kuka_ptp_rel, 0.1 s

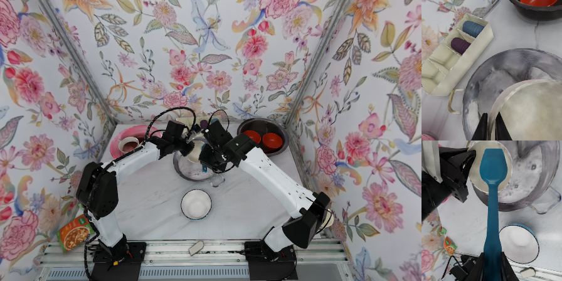R joints 42 87 94 -65 -5 61, 266 -46 268, 34 41 -85, -22 -84 -49, 19. L joints -31 106 84 -22 3 23, 440 27 173, 60 -41 -69, -74 -62 -27, 9. Camera -125 -64 872, 64 0 -77, -1 -100 0

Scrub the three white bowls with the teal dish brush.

R: PTP_REL {A1 0.26, A2 0.40, A3 0.09, A4 0.24, A5 0.11, A6 -0.16}
R: GRIP(0.0)
L: GRIP(0.0)
